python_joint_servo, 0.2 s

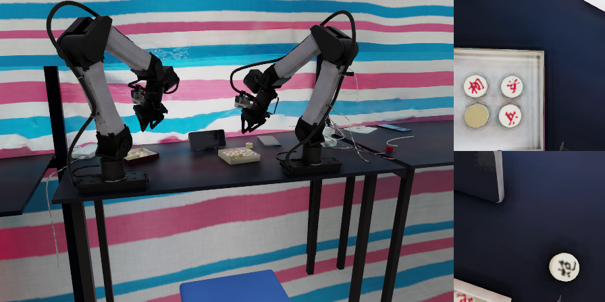R joints 28 71 36 -24 0 0, 260 -169 84, 46 25 -85, 47 -88 0, 34. L joints -40 72 46 -46 -28 -66, 245 206 117, 52 18 -83, 47 -87 11, 31. Camera -940 205 377, 93 -23 -29, -24 -97 0
right.servo_j([0.486, 1.238, 0.637, -0.427, 0.003, 0.009])
right.gripper.move(0.034)
left.servo_j([-0.704, 1.253, 0.796, -0.796, -0.483, -1.143])
left.gripper.move(0.031)

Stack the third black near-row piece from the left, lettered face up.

right.servo_j([0.594, 1.128, 0.625, -0.497, 0.024, 0.031])
right.gripper.move(0.033)
